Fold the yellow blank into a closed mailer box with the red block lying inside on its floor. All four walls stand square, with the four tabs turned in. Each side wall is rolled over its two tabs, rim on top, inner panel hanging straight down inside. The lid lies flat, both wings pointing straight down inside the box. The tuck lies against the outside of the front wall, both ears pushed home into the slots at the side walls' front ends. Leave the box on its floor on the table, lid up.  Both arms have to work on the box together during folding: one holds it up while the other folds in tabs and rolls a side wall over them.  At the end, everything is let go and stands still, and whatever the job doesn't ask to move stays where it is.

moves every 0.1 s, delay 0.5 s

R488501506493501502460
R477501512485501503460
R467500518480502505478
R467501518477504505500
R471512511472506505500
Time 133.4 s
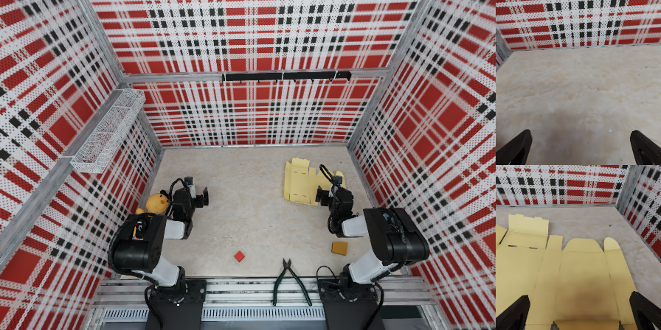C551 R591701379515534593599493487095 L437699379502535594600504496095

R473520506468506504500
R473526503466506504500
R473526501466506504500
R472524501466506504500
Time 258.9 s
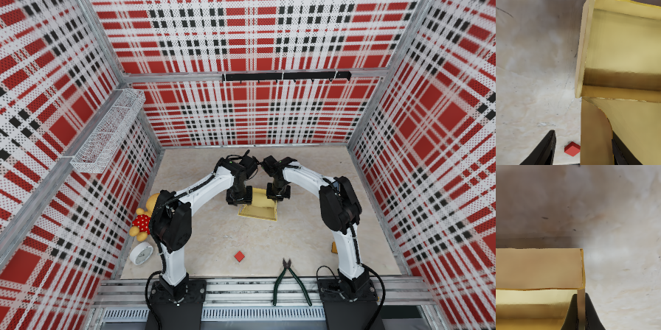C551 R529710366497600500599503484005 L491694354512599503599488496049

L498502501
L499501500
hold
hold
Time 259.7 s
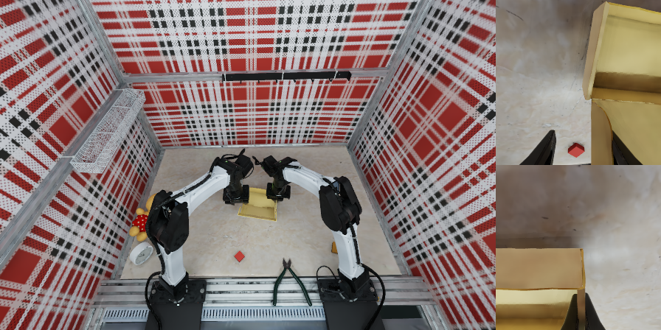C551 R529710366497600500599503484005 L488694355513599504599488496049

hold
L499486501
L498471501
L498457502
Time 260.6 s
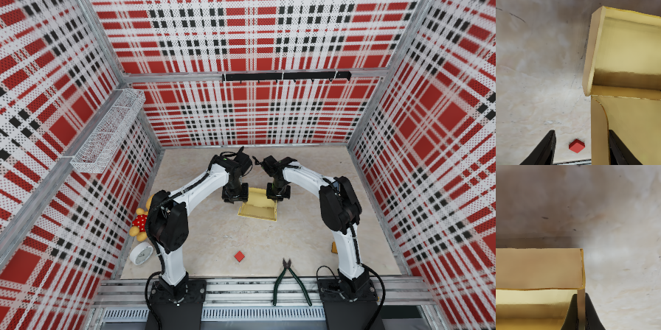C551 R529710366497600500599503484005 L488687356514599505599486495049

R489506507500480501495 L480504490497496500500
R487508508500478500495 L494512472494491500500
R489513505498480499495 L505514466493489500500
R491519500496479497495 L511514467494485499500
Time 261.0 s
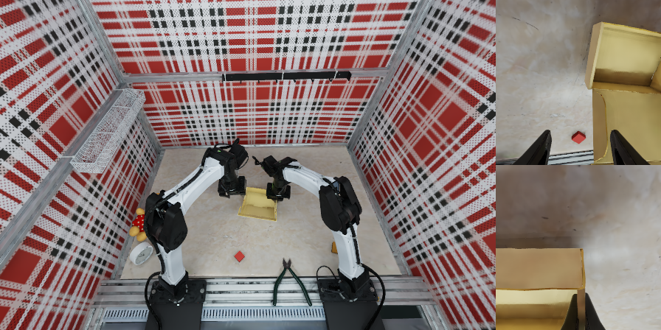C551 R529710366497600500599503486005 L480683360514599504599486498058

R491520499496478497495 L513515468495481499500
R492518500496480498495 L510515471495481499500
R491517500497480498495 L511514470494479499500
R490517501497479498495 L511515469494477499500
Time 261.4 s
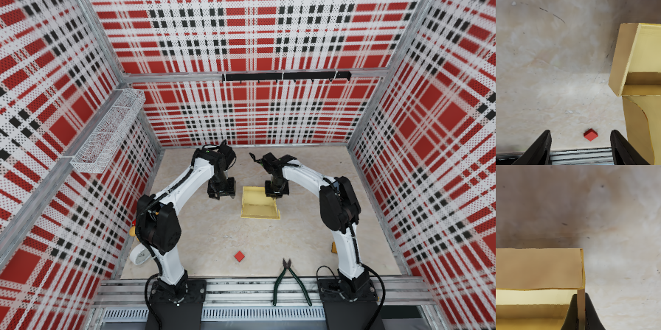C551 R526708370494600504600505504005 L475686352512599498599489505058

R491517500497481498495 L510515471494479499500
R490518500496480497495 L511516468493479499500
R491519500496479497495 L511516468493478499500
R491518500496480497495 L510515470494479499500
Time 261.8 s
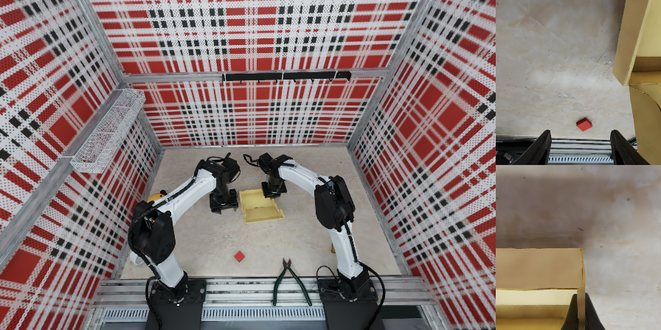C551 R524710371495600503598504519005 L477691342512599494598490519058

R496521497496486497495 L511516468493478499500
R499522495496491497495 L511515470494478499500
R500522495496494498495 L511515470493480500500
R500522495496496498495 L509510480495484500500
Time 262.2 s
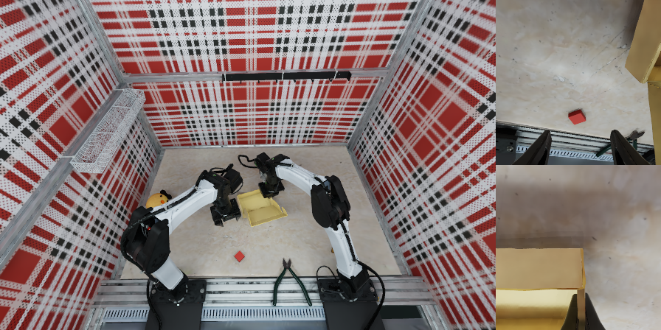C551 R521710373495600503593504536005 L479696332513599490592492537058

R500524495496497498495 L508508485496486500500
R501525494496498497495 L506507486496487500500
R501525494495498497495 L505508484496489500500
R501524494495498497495 L505507485496490500500
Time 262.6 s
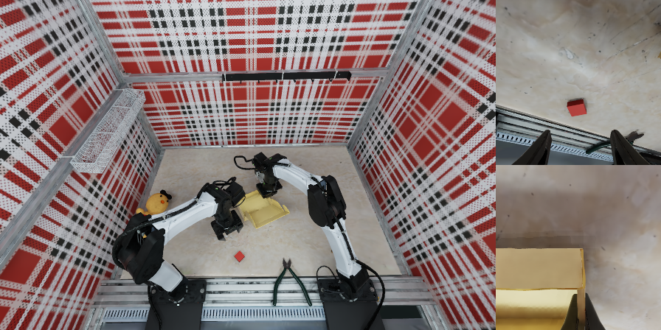C551 R519711374495600502589503546005 L481702321515598485585495553058

R500524495496498498495 L505506487497491500500
R500523495496498498495 L505505489497492500500
R500522495496498498495 L504505489497493500500
R501522494496498498495 L504505489497493501500
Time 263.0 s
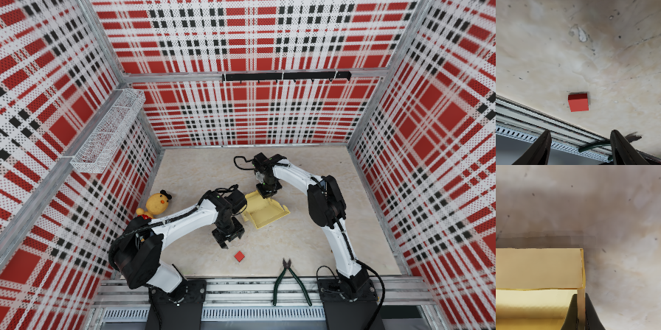C551 R519712374495600503589503546005 L483704316517597484578496562058

R501522494496498498495 L503505489497494501500
R501522494496498498495 L503504491497495501500
R500520495496498498495 L502502494498496501500
R500519495496498498495 L501501496498497501500
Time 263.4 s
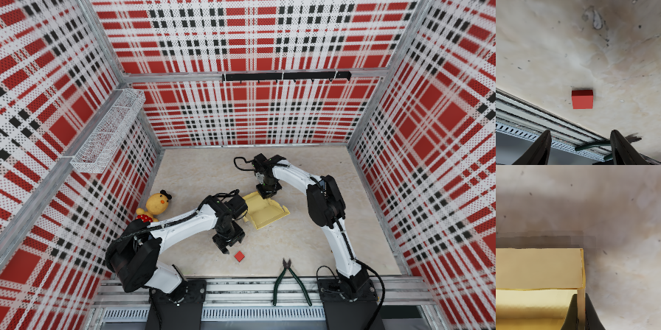C551 R519713374495600502589503546005 L483705313519597483574497567058

R501518494496498498495 L501501496
R500512495497499498495 L500501496
R499505497 L500501496
R498501499 L500501496
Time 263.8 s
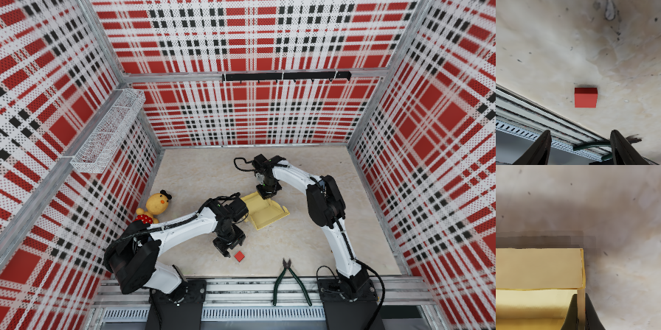C551 R519714374495600502588503547005 L484706311520596483571498570058

L500501497
L499502498
L499501499
L499501499
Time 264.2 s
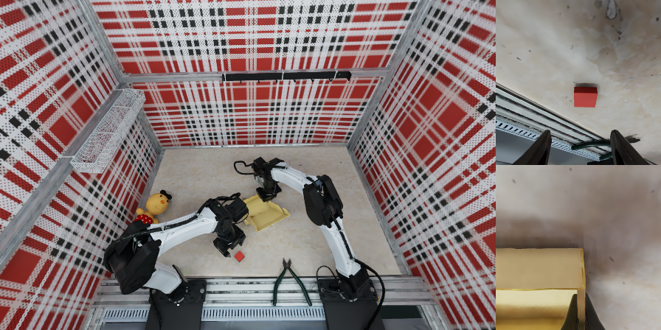C551 R520719373497600499588503547005 L484706311520596483570498571058

L499501499
L499501499
L499501499
L499501499
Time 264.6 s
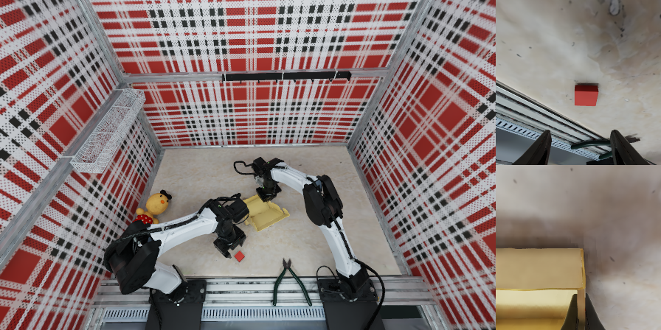C551 R520719373497600499588503548005 L485706311520596482570499571058

hold
hold
hold
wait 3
L505512499
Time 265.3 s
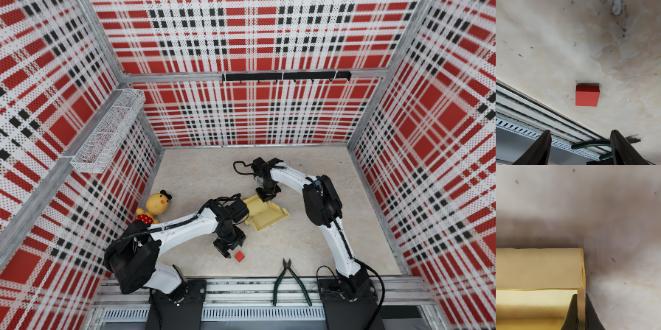C551 R520719373497600499588503548005 L484707310520596482570499571058

L508521499
L511527499500501499500
L511519503
L511514506503499496500
L509512506503499496500
L507514505503499497500
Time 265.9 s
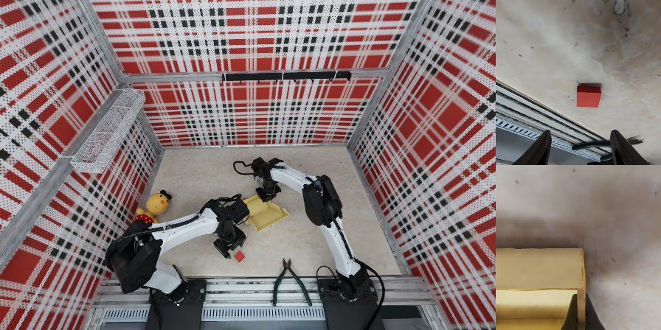C551 R520719373497600499588503548005 L485709309518596480571502571058

L505511504
L506509505502499498500
L506508505502499498500
L505509504
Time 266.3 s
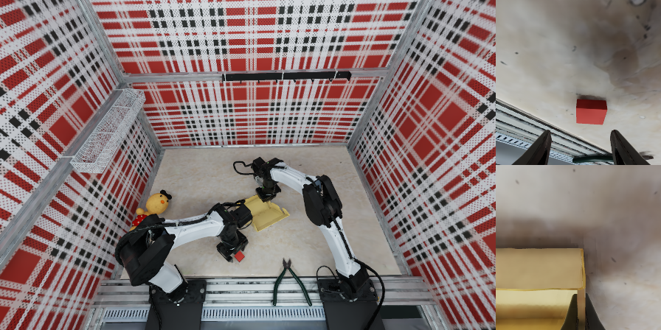C551 R520719373497600499588503548005 L486715309518596480571502570058

L504510503
L504510503
L504508504
L503505504
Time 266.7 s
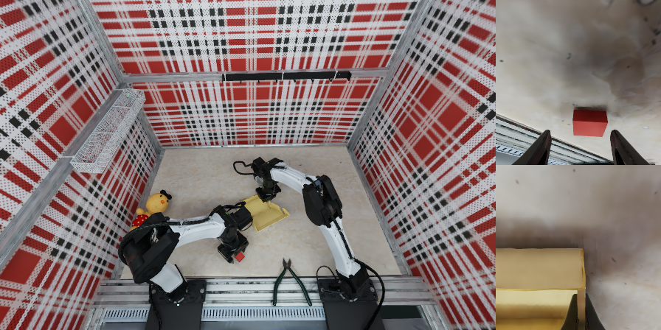C551 R519719373497600499588503548005 L487719309518596480571501570058

L503502504
L503501503
L502501503
L502501503
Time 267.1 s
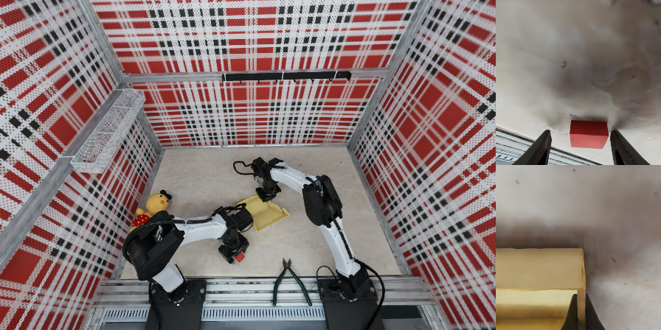C551 R519719373497600499588503548005 L487722309518596480571502570058

L502501502
L501500502
hold
hold
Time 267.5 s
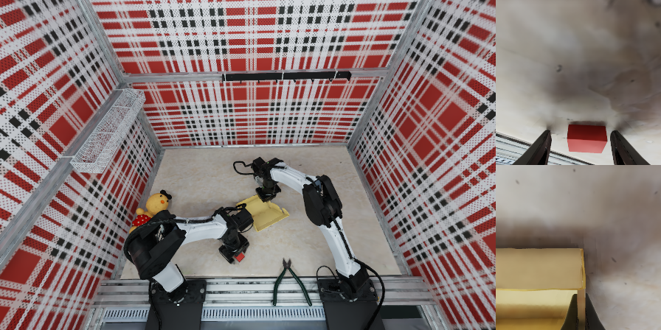C551 R519719373497600499588503548005 L487722309519596480571501571058

hold
R501500500500500500527 L499500500500500500460
R500500500500500500527 L500500500500500500460
R501499500500500500519 L500500501500500500462
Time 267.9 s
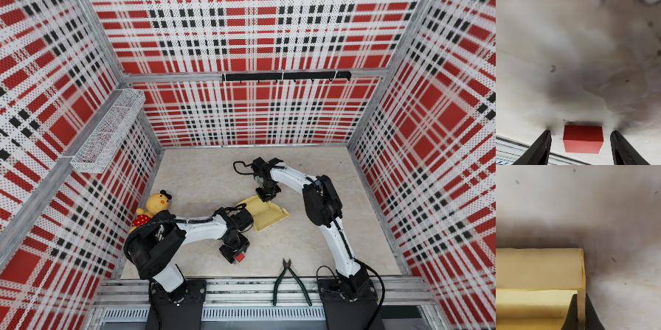C551 R519719373497600499588503548005 L488722310519596481571500571058

R503494503 L500500501500500500471
R504476504503500500500 L501500501500500500471
R504461504503500500500 L501500501500500500471
R503461505503500500500
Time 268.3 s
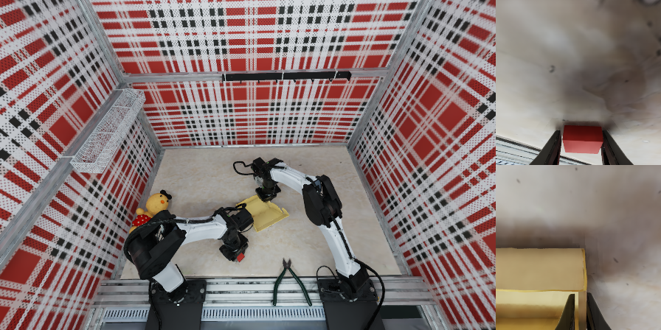C551 R519720372497600497588504548031 L488722309519596481571500571030

R502450507505500501500
R504445504504500501500
R504450503504500501500
R504460503505500501500 L501486501
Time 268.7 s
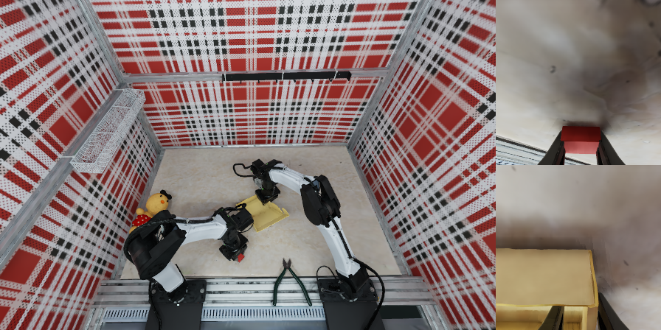C551 R519720370498600494588504548031 L488722309519596481571500571030

R505472502504500501500 L501473502
R518473502507501503468 L501464501
R530468503511501506468 L500461500
R537462504515501508489 L497463497
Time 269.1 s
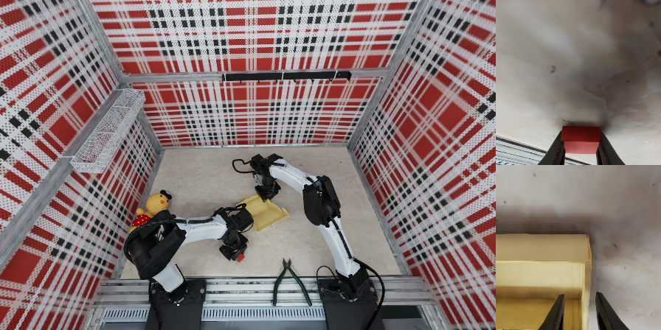C551 R518711372498600495588505548031 L488722309519596481571500571030

R537457513519501511500 L490473510499502501490
R534460516520501512500 L484480523499504501490
R532466513519500511500 L481485534500506501490
R520475512515499509500 L485491522499507501490
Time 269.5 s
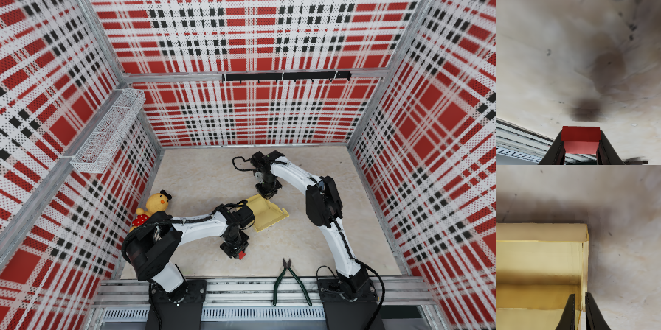C551 R523708368499600494588504548000 L489715311520596482571499571030

R516478502515499509500 L486492521499510501490
R515480493516499509500 L485491524499511501490
R520480482517499510500 L484489535500510500490
R513477494516500509500 L487491525500508500490
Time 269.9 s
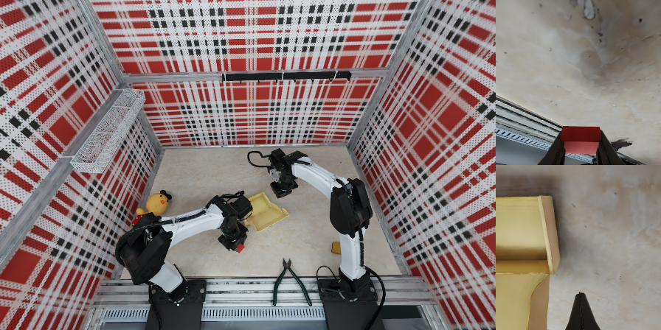C551 R536699367490599506589506545000 L487708319521596482569498572030

R508478495517500509500 L487491522499510500490
R505484489517500509500 L486491524499510501490
R510490475516501510500 L486490534499510501490
R506485486515501508500 L487492525500508501490
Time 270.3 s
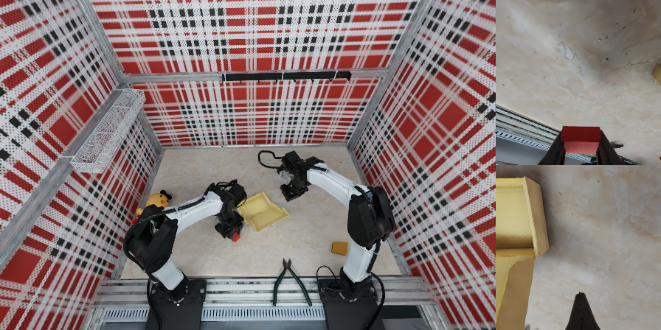C551 R544698360485598512589508545000 L483706329520596481573499568030

R503482490517501510500 L499494521499509501490
R504485487517502510500 L510495520499510502490
R508489475516502510500 L519496526499510501490
R503486474517503511500 L526498524499510501490
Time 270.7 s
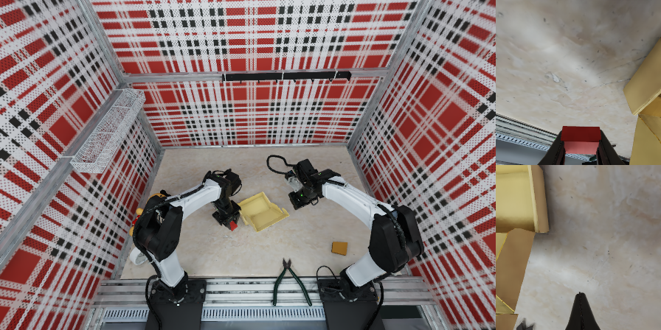C551 R548696351479595521588509546000 L480704339519596480576498565030

R497485477518503512500 L530499517498509501490
R492487475517503511500 L534499515498509502490
R494488487514504508500 L523498506498507502490
R484488495514505508500 L522498506498506502490
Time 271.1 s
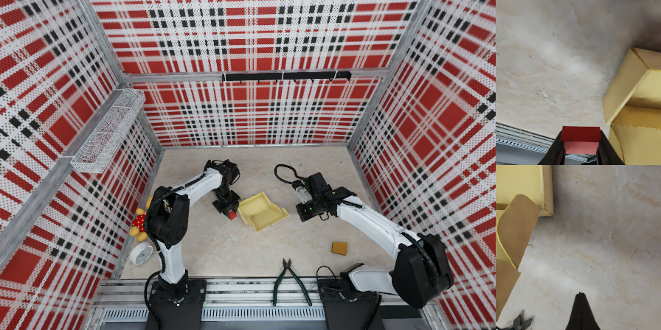C551 R552696342473591531588511547000 L482704350518596480580497560030

R475489499514507509500 L523498508498506502490
R466491494515507510500 L532499515499506502490
R477488502513509510500 L524501508498506502490
R475482507516511512500 L509501497497504503490
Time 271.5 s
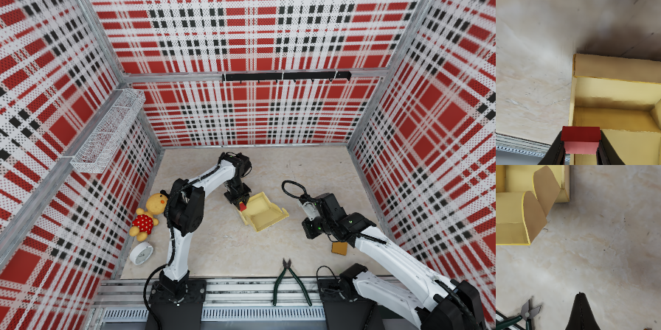C551 R550694329463584541585513550000 L493705358517596479584497553030

R472481508517512513500 L497498490496502503490
R465483501517510513500 L495496492497501502490
R474482507514511513500 L496496495
R479482511513512513500 L497496496
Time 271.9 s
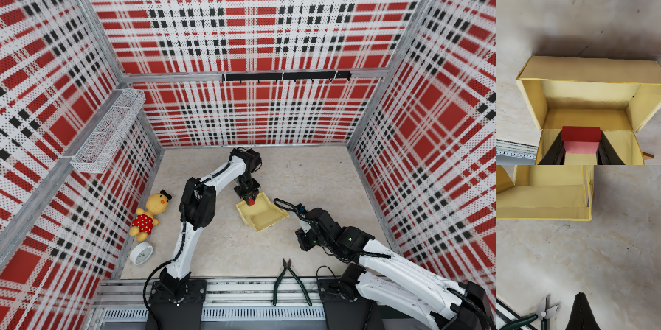C551 R541697322459580544583513555000 L503705364517596479587495549030

R481481511512512513500 L498496497
R480481507512509513500 L499496499
R481481507511508513500 L500497500
R485482508510508512500 L501497501
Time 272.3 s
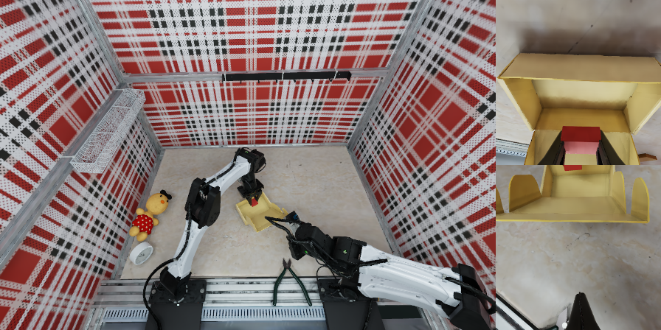C551 R532696318455573552583512555000 L503706363515596476587499549030

R487482508509508511500 L501497502
R488483508508507511500 L501498501
R489483507508507510500
R489484507507506510500
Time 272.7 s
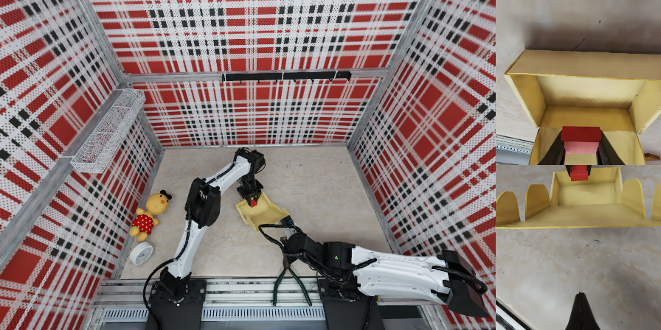C551 R528697318455568558585512552000 L502706362514596474588500548030

R489484506507506510500
R492484508506506509500
R494484508505505509500
R497484508505505508500
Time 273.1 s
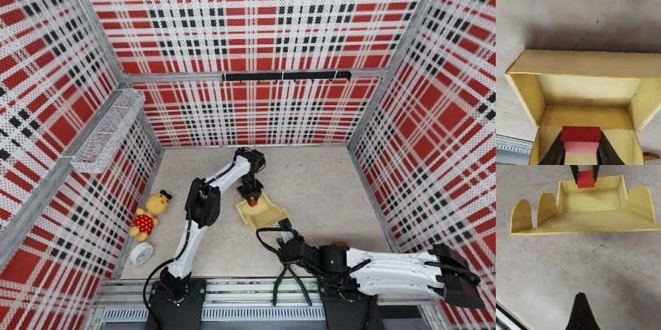C551 R524696317454564561585513551000 L502705362514596475588500548030

R497484508505504508500
R497485508505504507500
R497485507504504507500
R498487506504504506500
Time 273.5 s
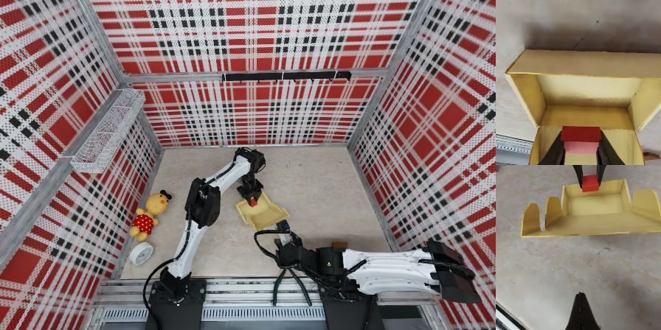C551 R523696317453562563585513550000 L502705362514596475588500548030

R498490505503503505500
R499494503502502503500 L500498501
R499498501 L500498501
L500498500
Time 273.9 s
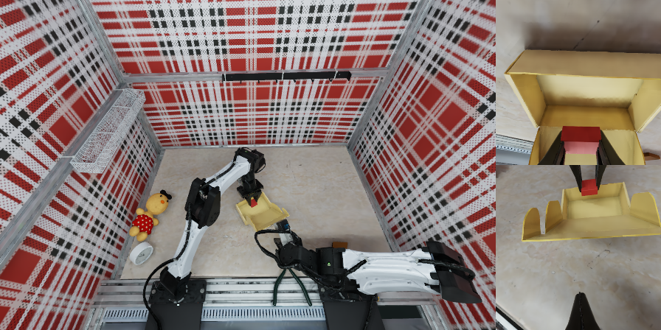C551 R522695317453560565586514549000 L502705362514596475588500548030

L500498500
L500498500
hold
hold
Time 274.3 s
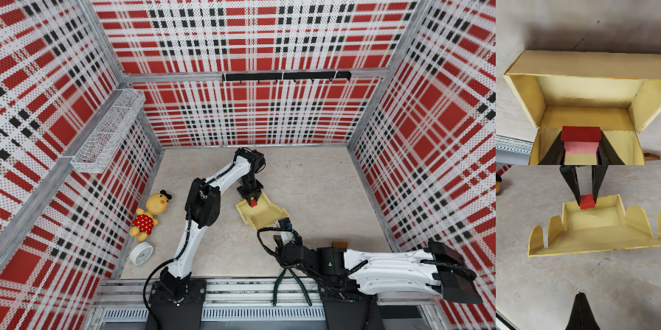C551 R522692319452556568587517547000 L502706362514596475588500548030

hold
hold
hold
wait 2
R495508508 L501510500500501500490
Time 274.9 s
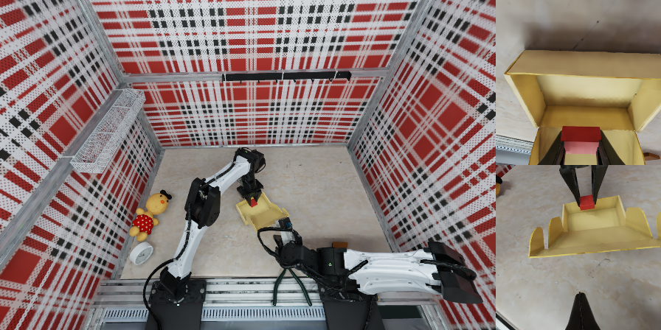C551 R522692319452556568587517547000 L502705362514596475588500548030

R490516518 L502521500
R485522525500500500500 L503530500500502500490
R482519526501499502500 L505532502501503500490
R481507518502497505500 L506525503502503499490
R480501516503497506500 L506524503
R481500515503497506500 L504524501
R484504516503498504500 L503522501
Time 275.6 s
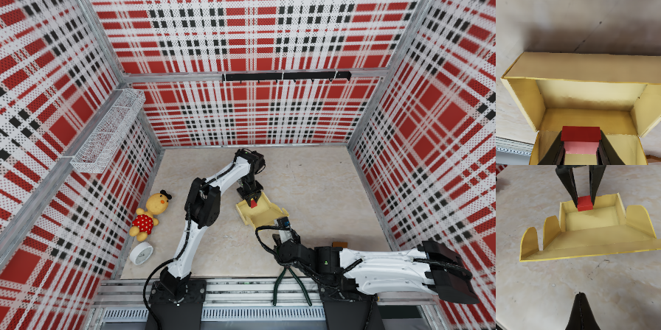C551 R521699324457559568589514544000 L502710361513596474588500548030

R486503514502498503500 L502521500
R489499511502498503500 L502519500
R491496507502498503500 L501521499
R492494505502498503500 L501522498498501502490
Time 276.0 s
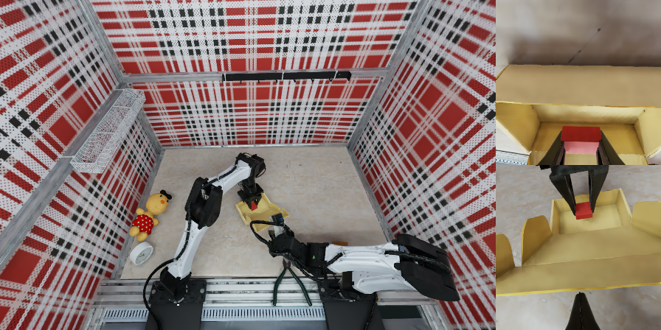C551 R517702328455557569588516544000 L503714362514596476588498547030

R494495504501498502500 L500524497497501502490
R495497503 L500526497497501502490
R496498503 L500527496497501502490
R496498502 L500527496496501502490
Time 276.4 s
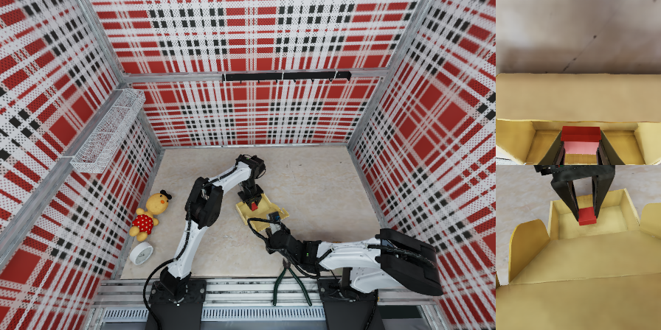C551 R515705331455556569588516545000 L503715363515596478588497547030

R497497502 L500524496496501502490
R497497502 L500522497497501502490
R498497501 L500521496496501502490
R498497501 L499520496496501503490
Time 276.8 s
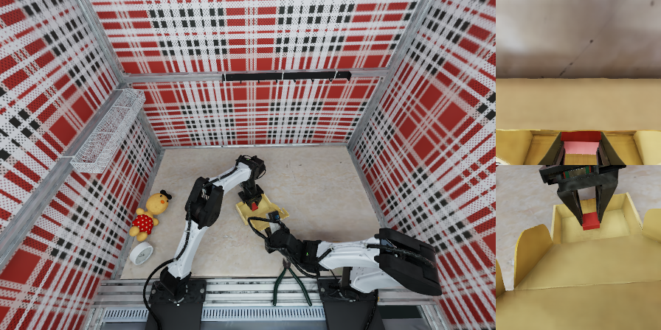C551 R514704332453555569587517545000 L504717363515596479588496546030

R498498501 L499520495496501503490
L499517496497501502490
L500509498
L501505499
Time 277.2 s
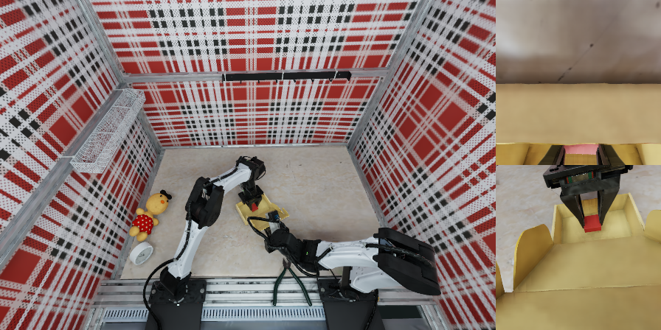C551 R514704332453555569587517546000 L504718363516596479588496546030

L501505499
R499493504 L501505499
R496487508 L500505499
R494482512497500498500 L500505499
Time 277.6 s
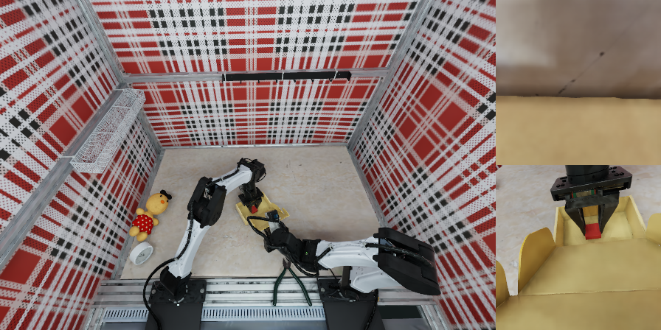C551 R513703332452555569587517546000 L503722362514596476589499546030

R495482512494498496500 L500505499
R495485513491497494500 L500505499
R496490511489496492500 L500505499
R498497507489496492500 L500505499
R500505502490496491500 L500505498
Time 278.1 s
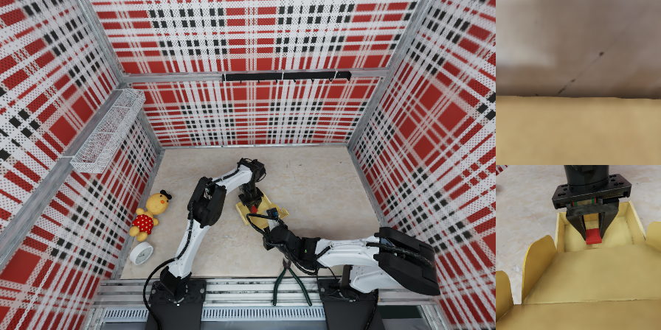C551 R512700335452554569587518546000 L503722362514596476589499546030

R502511498491496491500 L500505498
R502510499492497492500 L500505498
R501507501493498494500 L500505498
R501505501494498495500 L500505498
